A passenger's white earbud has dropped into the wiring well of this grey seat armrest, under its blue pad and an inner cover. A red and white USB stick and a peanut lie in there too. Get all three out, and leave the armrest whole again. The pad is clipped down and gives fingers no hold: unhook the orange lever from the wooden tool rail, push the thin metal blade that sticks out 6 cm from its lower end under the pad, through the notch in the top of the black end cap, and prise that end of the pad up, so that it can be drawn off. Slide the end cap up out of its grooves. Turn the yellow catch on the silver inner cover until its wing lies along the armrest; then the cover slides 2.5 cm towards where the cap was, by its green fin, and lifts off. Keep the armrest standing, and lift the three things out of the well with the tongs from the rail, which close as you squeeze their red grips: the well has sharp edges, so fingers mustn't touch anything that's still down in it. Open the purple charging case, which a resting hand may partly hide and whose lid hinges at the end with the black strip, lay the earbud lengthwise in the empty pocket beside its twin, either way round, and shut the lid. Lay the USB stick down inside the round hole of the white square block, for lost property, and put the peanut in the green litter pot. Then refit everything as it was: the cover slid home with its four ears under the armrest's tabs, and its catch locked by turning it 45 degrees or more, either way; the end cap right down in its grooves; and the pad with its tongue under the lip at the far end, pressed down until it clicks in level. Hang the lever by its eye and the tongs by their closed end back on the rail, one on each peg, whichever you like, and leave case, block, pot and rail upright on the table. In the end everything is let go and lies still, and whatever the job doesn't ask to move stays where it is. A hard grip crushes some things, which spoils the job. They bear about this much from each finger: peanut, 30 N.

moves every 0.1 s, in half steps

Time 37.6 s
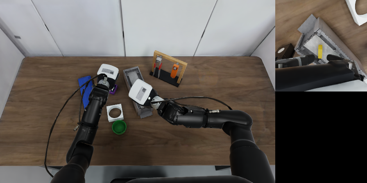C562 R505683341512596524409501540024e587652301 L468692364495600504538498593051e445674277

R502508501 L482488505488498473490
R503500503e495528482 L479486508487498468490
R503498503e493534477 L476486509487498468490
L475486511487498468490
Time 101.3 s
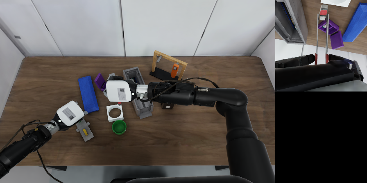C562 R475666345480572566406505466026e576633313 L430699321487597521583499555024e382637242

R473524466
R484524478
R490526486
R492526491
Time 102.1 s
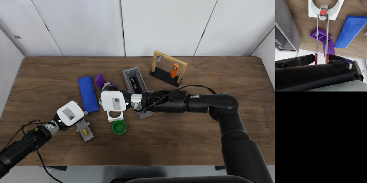C562 R470673339479573565406505465026e572639311 L430699321487597521583499555024e382637242

R497518497
R498514499
R500508500
R501504503
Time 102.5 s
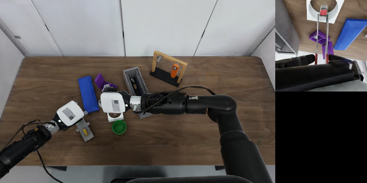C562 R470675339479573565406505465026e571641311 L430699321487597521583499555024e382637242

hold
hold
hold
hold
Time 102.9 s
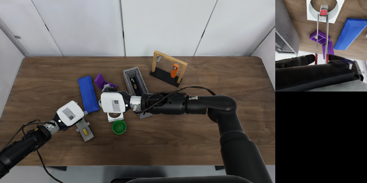C562 R470675339479573566406505465026e571641311 L430699321487597521583499555024e382637242

hold
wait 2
R500512500
R498522499
R499530497
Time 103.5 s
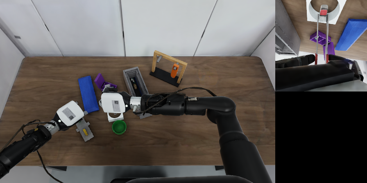C562 R470677340480572566406505466026e571642310 L430699321487597521583499555024e382637242

R499532496
R499532496
R499532496
R499522496
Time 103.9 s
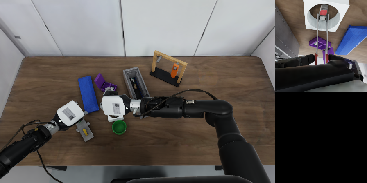C562 R470683339480572566406505466026e570646309 L430699321487597521583499555024e382637242

R499510497
R499502497499498502515
R501502498500498500515
R501502498500500500510
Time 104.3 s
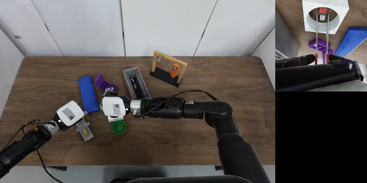C562 R470684339480572566406505466028e570646309 L430699321487597521583499555024e382637242

hold
hold
hold
R502484501
R504466501
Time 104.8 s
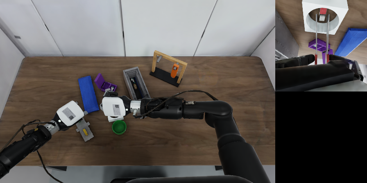C562 R470683338480572566406505466029e570646309 L430699321487597521583499555024e382637242

R500456500
R499450504
R507436517
R517424531
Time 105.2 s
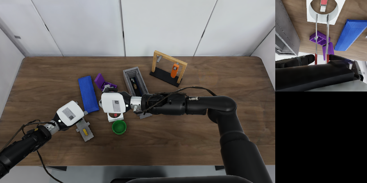C562 R471674340480573565406504466029e572640311 L430699321487597521583499555024e382637242

R529430554
R532446563
R534464564
R537470567
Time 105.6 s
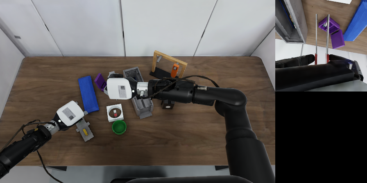C562 R477665350479572566406504465029e576632313 L430699321487597521583499555024e382637242

R537470569
R535472566
R537478567499504502500
R539482569
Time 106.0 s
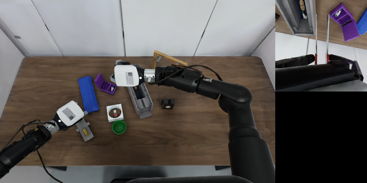C562 R483661362478572566406503465029e577628314 L430699321487597521583499555024e382637242

R537488567
R537494569e484470510
R532498563e478474510
R528502557
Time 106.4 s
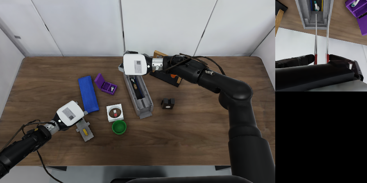C562 R491661375479572566406503467029e575624315 L430699321487597521583499555024e382637242

R517500539
R508512520
R503520509
R499524502
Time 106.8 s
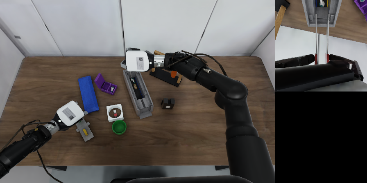C562 R492663379479572566406503467029e572625316 L430699321487597521583499555024e382637242

R500524500
R502520501e489498501
R501516503e489496503
R503516503
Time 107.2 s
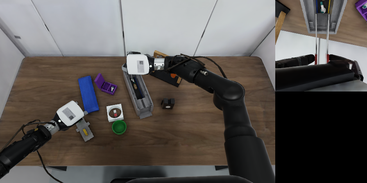C562 R493668379480573566406504467029e571626316 L430699321487597521583499555024e382637242

R499508504
R497504503
hold
hold
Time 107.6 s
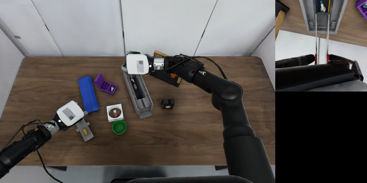C562 R493668379480572566406504467029e570627316 L430699321487597521583499555024e382637242

hold
hold
R506512487511498504500
R512524475523500507500
R515538461523500507500
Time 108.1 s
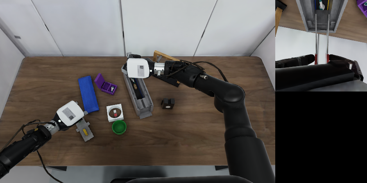C562 R493670377477563574406504467029e573630314 L430699321487597521583499555024e382637242

R517542459523500507500
R511546466515498507500
R505556472505498504500
R503548484
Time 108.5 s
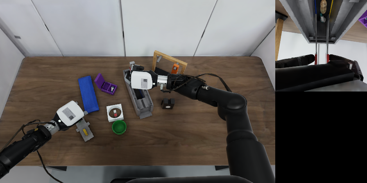C562 R496678371474555579406504467029e578638311 L430699321487597521583499555024e382637242

R501536490e499544483
R501520496e501538484
R503512499
R502506501499502502467
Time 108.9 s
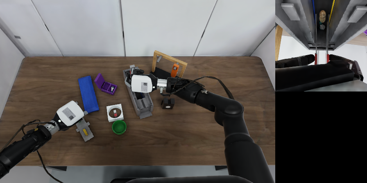C562 R496682371474555580406504467027e577643309 L430699321487597521583499555024e382637242

R500504500500500500467
R501504498498500499481
R501504498498500499481
R501504498500500500481
R503504499
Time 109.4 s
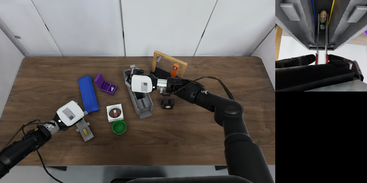C562 R496682371474554580406504467025e577644309 L430699321487597521583499555024e382637242

hold
R499486504499500496490
R499466508
R495452515497500495490
